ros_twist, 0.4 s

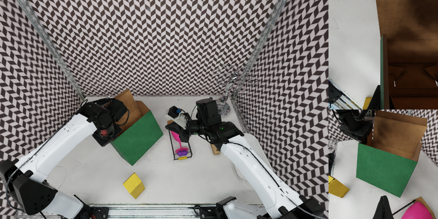R 285 -67 280, 29 84 -46, 95 -29 5, 0. L 280 205 195, 18 21 -96, 75 -66 0, 4. Camera -42 -53 797, 64 0 -77, 0 -100 -1

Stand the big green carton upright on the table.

right_twist: {linear: {x: 0.001, y: 0.000, z: 0.001}, angular: {x: 0.00, y: 0.01, z: 0.00}}
right_gripper: {position: 0.000}
left_twist: {linear: {x: -0.094, y: -0.095, z: -0.022}, angular: {x: 0.50, y: -0.47, z: -0.37}}
left_gripper: {position: 0.000}
